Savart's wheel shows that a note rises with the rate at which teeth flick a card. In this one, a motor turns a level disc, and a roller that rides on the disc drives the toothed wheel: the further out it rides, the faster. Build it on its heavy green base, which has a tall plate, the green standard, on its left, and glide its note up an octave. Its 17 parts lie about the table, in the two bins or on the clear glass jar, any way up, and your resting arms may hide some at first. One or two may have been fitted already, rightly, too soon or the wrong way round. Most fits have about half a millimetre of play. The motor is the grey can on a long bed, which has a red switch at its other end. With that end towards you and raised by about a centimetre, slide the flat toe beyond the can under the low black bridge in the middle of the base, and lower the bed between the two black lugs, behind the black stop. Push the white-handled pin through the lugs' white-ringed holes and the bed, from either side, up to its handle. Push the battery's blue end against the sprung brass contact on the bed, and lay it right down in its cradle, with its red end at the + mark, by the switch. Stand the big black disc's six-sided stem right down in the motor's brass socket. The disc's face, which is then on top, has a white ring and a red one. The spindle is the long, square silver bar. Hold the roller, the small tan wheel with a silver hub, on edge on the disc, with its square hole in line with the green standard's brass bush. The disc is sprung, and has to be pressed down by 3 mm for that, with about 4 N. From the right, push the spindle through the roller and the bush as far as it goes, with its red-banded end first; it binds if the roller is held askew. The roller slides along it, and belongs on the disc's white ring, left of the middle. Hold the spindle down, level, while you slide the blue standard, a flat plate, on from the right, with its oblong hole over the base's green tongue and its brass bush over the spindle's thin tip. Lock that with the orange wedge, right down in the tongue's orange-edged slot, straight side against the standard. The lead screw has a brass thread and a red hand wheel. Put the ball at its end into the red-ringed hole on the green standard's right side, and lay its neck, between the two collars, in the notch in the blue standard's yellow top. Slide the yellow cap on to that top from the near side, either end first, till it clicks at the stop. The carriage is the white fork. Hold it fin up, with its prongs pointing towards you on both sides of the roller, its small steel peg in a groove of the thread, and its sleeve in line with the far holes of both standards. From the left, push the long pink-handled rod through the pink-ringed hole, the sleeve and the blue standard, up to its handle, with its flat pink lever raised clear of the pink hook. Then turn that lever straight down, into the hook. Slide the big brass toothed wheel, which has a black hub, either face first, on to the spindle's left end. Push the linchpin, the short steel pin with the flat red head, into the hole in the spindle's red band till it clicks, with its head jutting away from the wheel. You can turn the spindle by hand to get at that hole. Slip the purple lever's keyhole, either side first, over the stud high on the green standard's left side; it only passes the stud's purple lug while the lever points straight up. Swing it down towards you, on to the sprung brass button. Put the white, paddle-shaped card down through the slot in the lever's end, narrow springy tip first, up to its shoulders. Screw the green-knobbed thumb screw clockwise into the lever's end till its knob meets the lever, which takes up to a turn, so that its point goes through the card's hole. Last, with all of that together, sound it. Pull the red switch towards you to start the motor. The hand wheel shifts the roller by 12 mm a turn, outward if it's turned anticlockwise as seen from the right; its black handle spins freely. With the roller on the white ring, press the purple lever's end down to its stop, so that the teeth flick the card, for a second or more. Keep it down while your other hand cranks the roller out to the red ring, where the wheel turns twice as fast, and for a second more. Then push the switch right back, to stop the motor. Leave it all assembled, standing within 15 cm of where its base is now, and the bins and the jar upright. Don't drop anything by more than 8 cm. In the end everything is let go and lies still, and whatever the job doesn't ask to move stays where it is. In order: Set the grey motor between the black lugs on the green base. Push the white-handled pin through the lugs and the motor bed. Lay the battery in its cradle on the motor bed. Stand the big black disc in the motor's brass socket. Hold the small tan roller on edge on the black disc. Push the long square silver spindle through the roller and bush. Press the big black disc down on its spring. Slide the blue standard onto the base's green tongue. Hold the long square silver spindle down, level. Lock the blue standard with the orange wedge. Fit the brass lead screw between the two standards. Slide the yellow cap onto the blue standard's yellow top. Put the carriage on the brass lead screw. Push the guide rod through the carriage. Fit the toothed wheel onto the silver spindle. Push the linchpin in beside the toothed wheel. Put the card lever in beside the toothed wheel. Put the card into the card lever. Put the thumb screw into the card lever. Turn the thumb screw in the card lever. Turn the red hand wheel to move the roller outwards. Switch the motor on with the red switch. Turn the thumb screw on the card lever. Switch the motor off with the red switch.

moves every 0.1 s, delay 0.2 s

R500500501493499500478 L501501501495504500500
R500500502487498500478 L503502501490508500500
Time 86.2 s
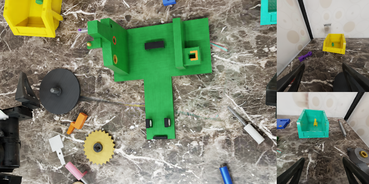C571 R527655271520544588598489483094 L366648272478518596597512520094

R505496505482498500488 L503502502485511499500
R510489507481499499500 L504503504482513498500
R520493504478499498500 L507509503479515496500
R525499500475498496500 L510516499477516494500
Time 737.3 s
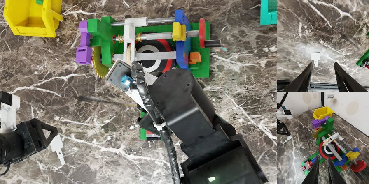C571 R458627263436558551561498579022 L389660237510599511591486539055

L489510481488500508500
L492508482490500506500
L493508484490500505500
L494507484491500504500
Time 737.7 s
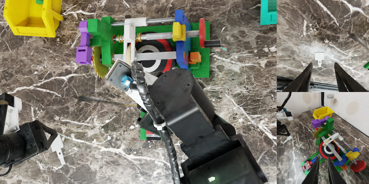C571 R458627263436558551561498579022 L387662235504600506592494539055

L494507484491500504500
L495506486492500503500
L497504489494500503500
L498503493496500502500
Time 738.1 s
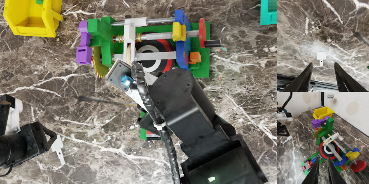C571 R458627263436558551561498579022 L386662233502600503592497539055

L499501496
hold
hold
hold
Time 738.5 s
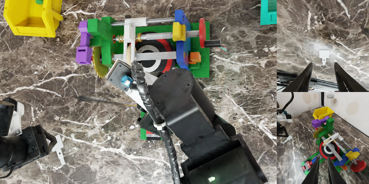C571 R458627263436558551561498579022 L385663231500600498592501539055

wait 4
L501505503
L502510505
L502515505
L502518504
L501519501
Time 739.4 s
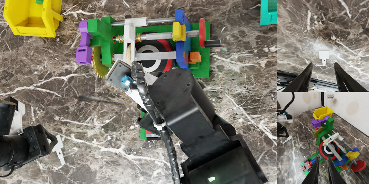C571 R458627263436558551561498579022 L385664232499600498592502539055

L501518501
L501515501
L501510502
L501510501
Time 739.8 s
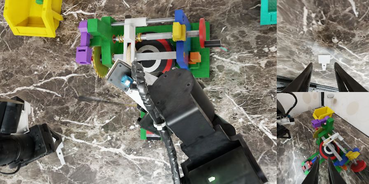C571 R458627263436558551561498579022 L385669232499600497592502539055

L501511501
L501513499
L501512499
L501509500
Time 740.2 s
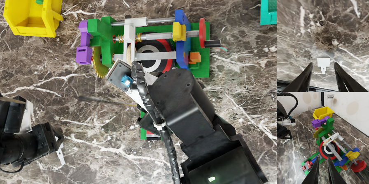C571 R458627263436558551561498579022 L385672232499600498592501539055

L501506500
L501505499
L501505498
L500504498
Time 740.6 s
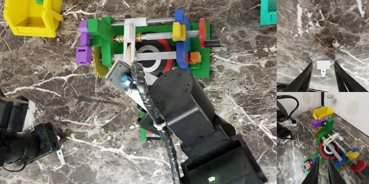C571 R458627263436558551561498579022 L385673233500600499592501539055

L500504497
L500503498
L501502499
hold
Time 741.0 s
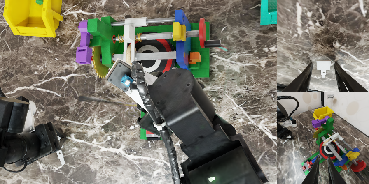C571 R458627263436558551561498579022 L385674232500600498592501539055

L501501500500500499460
L500501500500500499460
L500501500500500499463
L501501500500500499468
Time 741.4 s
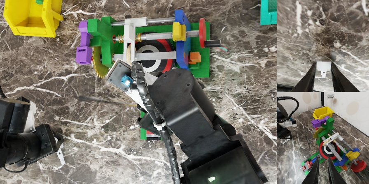C571 R458627263436558551561498579022 L385674232499600499592501539033

L501501500500501499468
L501501499500501499468
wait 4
L501492499
L501483499
L501475499
L500466500
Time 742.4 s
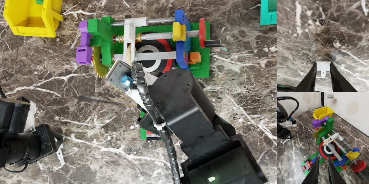C571 R458627263436558551561498579022 L385674232499600498592501539033

L501460509508502501490
L501458513514504503490
L501459517518506505490
L501459522521507507490
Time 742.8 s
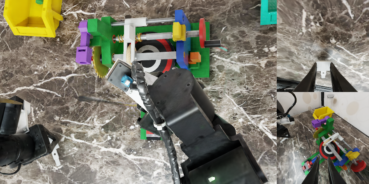C571 R458627263436558551561498579022 L386666233500600503592498538033

L500458529522508507490
L500457533524508507490
L501455538526508507490
L504453541527508507490
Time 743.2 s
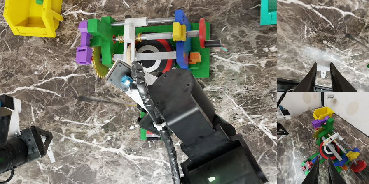C571 R458627263436558551561498579022 L387658237498598518595496531033

L506450544528508507490
L507447546529507507490
L509445547529507506490
L511442547530507506490
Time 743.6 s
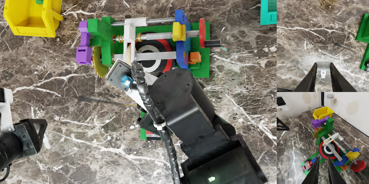C571 R458627263436558551561498579022 L390649247496592540598495520033

L514440548531507505490
L516438548531507505490
L519436547532506505490
L522434547532506504490
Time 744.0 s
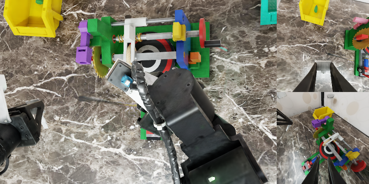C571 R458627263436558551561498579022 L394639258497581559599496510033

L526435546532505504490
L528436546532505503490
L533437543532504502490
L536437541533504501490
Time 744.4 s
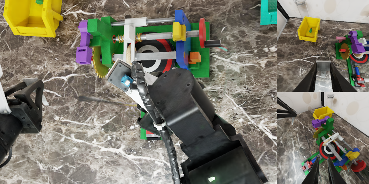C571 R458627263436558551561498579022 L402628268500565576600498501033

L539438536533503500490
L538441532532502498490
L528447525527500497490
L524452521526498496490
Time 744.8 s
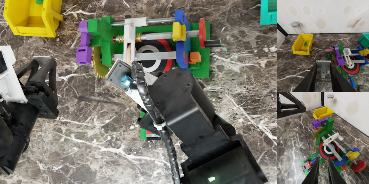C571 R458627263436558551561498579022 L415621277506547588600502493033

L521457517525497496490
L522462513523497496490
L514469509518497496490
L507475507518493497490
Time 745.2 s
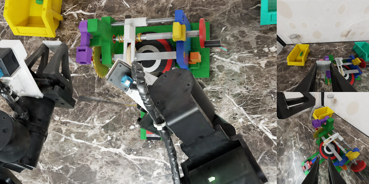C571 R458627263436558551561498579022 L423615281508532594600502491033

L502479505519490498490
L501486504516492498490
L499488503512494497490
L497486503510496496490
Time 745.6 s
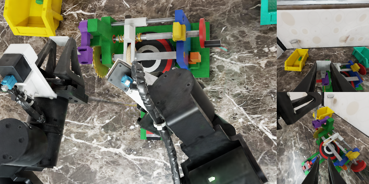C571 R458627263436558551561498579022 L426614282504521598600503495033

L498491502507497497490
L500494502506498497490
L500496502504498498490
L500496502503498499490
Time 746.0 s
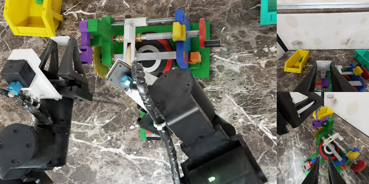C571 R458627263436558551561498579022 L426614282502514599600502498033

L501495501503499499490
L501495501
L501495501
L501495501
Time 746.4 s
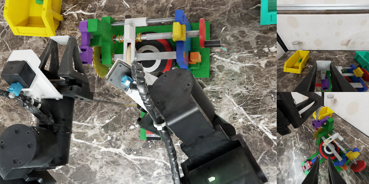C571 R458627263436558551561498579022 L426615283501513599600501499033

L501495501
L501495501
L501495500
L501495500
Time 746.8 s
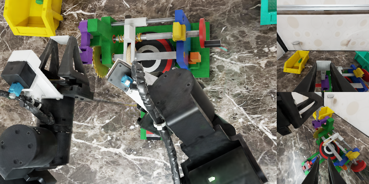C571 R458627263436558551561498579022 L426615283501512599600501499033

L501495500
L500495501
L500496501
L500496501
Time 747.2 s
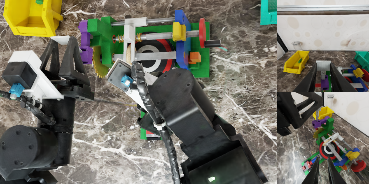C571 R458627263436558551561498579022 L426614283501511599600501499033

L500496501
L500497501
L500497501
L500497501
L500497501
L500497501
L500498501
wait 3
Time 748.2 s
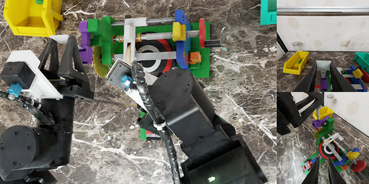C571 R458627263436558551561498579022 L426613283501511599600500499033

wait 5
L500502499
L500504499
L500506499
L499508499
L498510498
L498512497
L498512497
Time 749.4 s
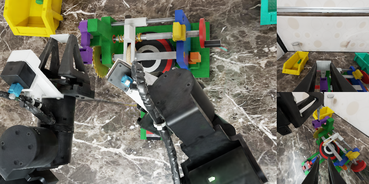C571 R458627263436558551561498579022 L427613283501510600600499499033

L498513497
L498512497
L498511497
L498511497498500502490
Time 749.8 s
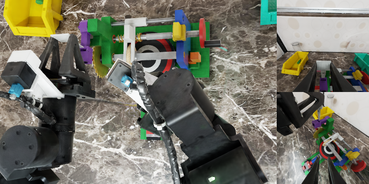C571 R458627263436558551561498579022 L427614283501509600600499499033

L498511497497500502490
L498510497
L499506498
L499505498
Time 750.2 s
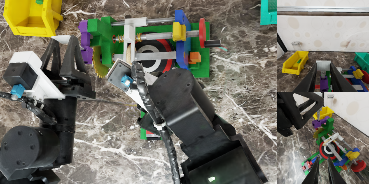C571 R458627263436558551561498579022 L426615283501510600600499499033

L499503499
hold
hold
hold
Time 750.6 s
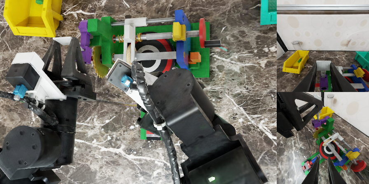C571 R458627263436558551561498579022 L426616283501511599600501499033

hold
hold
L500498500
L500498500
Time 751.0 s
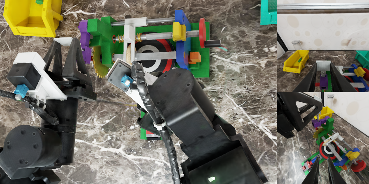C571 R458627263436558551561498579022 L426617282501512599600501499033

L500498500
L500498500
L501500499
L501503499
L501506499
L502508499
L502508500
L502510500
L502512500
L502513500
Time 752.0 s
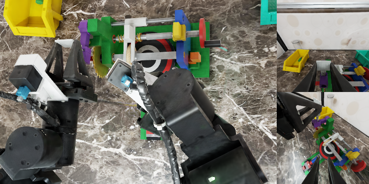C571 R458627263436558551561498579022 L426618282501512599600501499033

L502515500
L502517499
L502519499
L502519499
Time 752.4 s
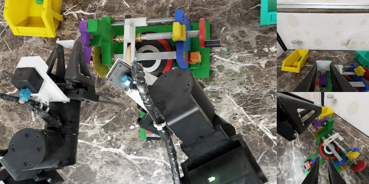C571 R458627263436558551561498579022 L426619282501510599600500499033

L502516499
L502512499
L501508500
L501507500
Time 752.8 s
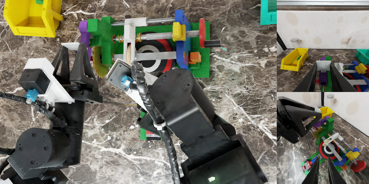C571 R458627263436558551561498579022 L426623282501511599600500499033

L501506500
L501503500
hold
hold
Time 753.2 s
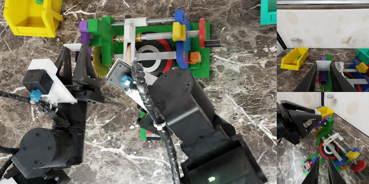C571 R458627263436558551561498579022 L426624281501511599600501499033

hold
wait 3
L500501500500500500522
L500501500500500500522
L500501500500500500520
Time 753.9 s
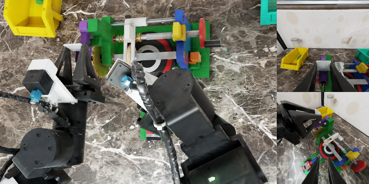C571 R458627263436558551561498579022 L426624281500511599600500500034

L500498500
L500496500
L500496501
L500496501
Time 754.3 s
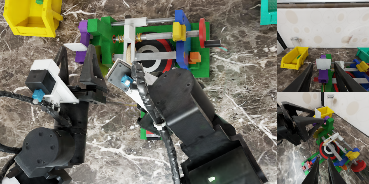C571 R458627263436558551561498579022 L426625281501512599600501499054

L500496500
L500496500
L500496500
L500496501
L500496500
L500496500
L500496500
L500496501
L500496500
L500496500
L500496500
L500497500
L500496493
L500495486
L500495479
L497500475
L494488487496500502500
L492474499493502503500
L484472515489501506500
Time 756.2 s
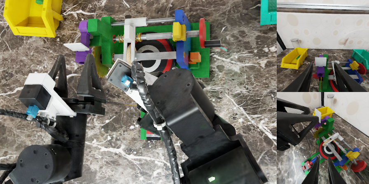C571 R458627263436558551561498579022 L428621276503509600600498497054

L479477527486501508500
L479499527482501512500
L479519527478501514482
L479528528477502514482
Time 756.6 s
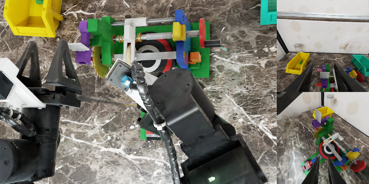C571 R458627263436558551561498579022 L422604282500512599600498500054

L479529529478501513490
L476531530477501513500
L476531529477501512500
L477528526478501510500
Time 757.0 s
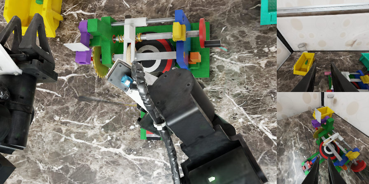C571 R458627263436558551561498579022 L415604291498524597600506501036

L473529525477501509500
L471532524476502508500
L473532521477502507500
L471536519476502506500
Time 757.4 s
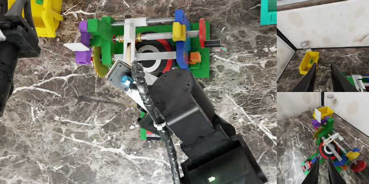C571 R458627263436558551561498579022 L407605301494538592599512502036

L472540517474503505500
L476538513476503504500
L475543511475503503500
L475549508474503503500
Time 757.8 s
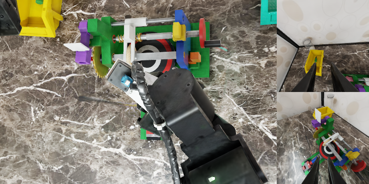C571 R458627263436558551561498579022 L398609309491552585599516501036

L479545507477503502500
L478551505476503501500
L478555503476503501500
L480551503478503500500
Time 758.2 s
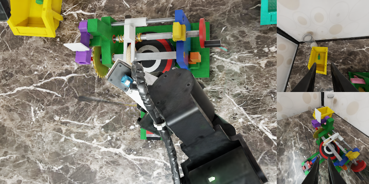C571 R458627263436558551561498579022 L389617315490567574598518498036

L480556501477502500500
L480558499477503499500
L483555498479503499500
L482559496479503499500
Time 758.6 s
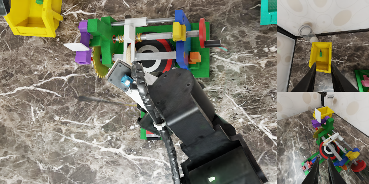C571 R458627263436558551561498579022 L383628319490577563598517494036

L483560495479502499500
L486553495481502499500
L487552493482502499500
L488549491483502498500
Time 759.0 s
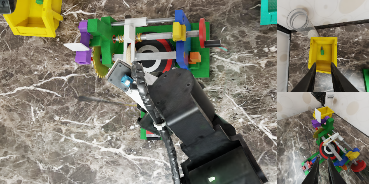C571 R458627263436558551561498579022 L378639320491584553598516492036

L490541490485502498500
L492539494488502499500
L494537495491502499500
L496535497492502499500
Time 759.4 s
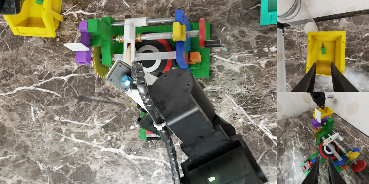C571 R458627263436558551561498579022 L375648321491589544598515490036

L497530497493501499500
L496532498493501500500
L496531498494501500500
L495530499494501500500
